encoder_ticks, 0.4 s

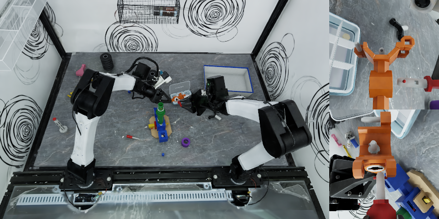R joints 18 85 39 0 -37 81, 308 -97 114, 34 74 -57, -57 -32 -76, 27. L joints -27 126 80 -17 57 14, 353 -34 73, -15 -87 -47, -76 -21 61, 13. Camera -196 20 860, 53 -4 -85, -3 -100 3
2254,3016,2492,2050,1623,2970,27,1739,3478,2962,1856,2695,2208,13

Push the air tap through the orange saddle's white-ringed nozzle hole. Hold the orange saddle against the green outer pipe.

2237,3037,2504,2054,1576,2962,16,1739,3478,2962,1856,2695,2208,0
